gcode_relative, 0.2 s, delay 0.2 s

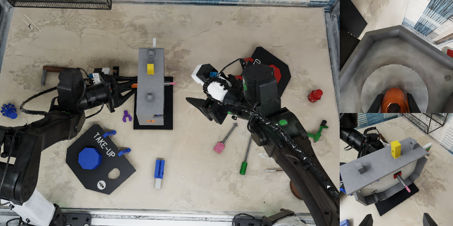R 329 -77 254, 44 73 -52, 86 -50 3, 57. L 392 96 130, 42 -88 -22, 53 4 84, 24. Camera 33 -11 1002, 30 0 -95, 3 -100 1

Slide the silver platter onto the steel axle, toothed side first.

T1 G91 G1 X0.0 Y0.0 Z0.0 A0.0 B0.0 C0.0 S58.1
T2 G91 G1 X0.0 Y0.0 Z0.0 A0.0 B0.0 C0.0 S0.0
